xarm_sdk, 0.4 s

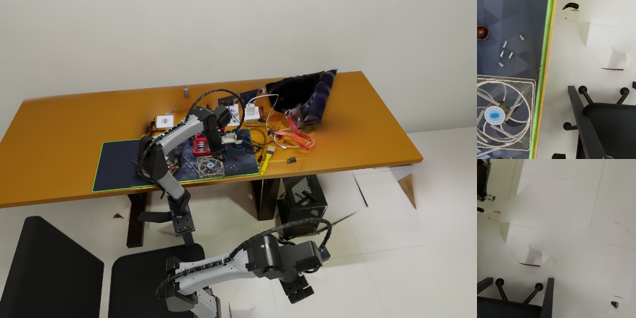R 275 -272 298, 44 0 -90, 1 -100 0, 93. L 230 324 201, 24 -1 -97, -6 -100 -1, 58. Camera 24 -494 1152, 21 62 -76, 94 -33 0
right.set_servo_cartesian([274.6, -272.1, 297.6, 179.7, -25.9, 0.9])
right.set_gripper_position(850)
left.set_servo_cartesian([230.2, 324.3, 200.7, -179.6, -14.1, -3.6])
left.set_gripper_position(524)

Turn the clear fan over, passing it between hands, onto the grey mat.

left.set_servo_cartesian([207.6, 350.1, 151.4, -179.5, -7.1, -6.8])
left.set_gripper_position(412)
